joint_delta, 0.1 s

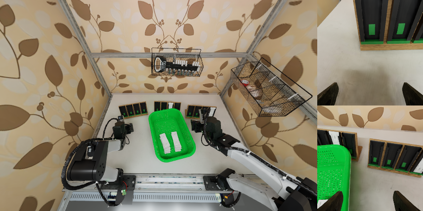R joints 27 62 38 -8 17 11, 329 -190 174, 85 12 -52, 13 -99 -2, 74. L joints 1 87 22 31 -10 -7, 361 340 44, 80 19 -56, 22 -97 -2, 94. Camera -47 61 792, 63 1 -77, 1 -100 -1

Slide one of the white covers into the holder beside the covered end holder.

R572569643248549598495
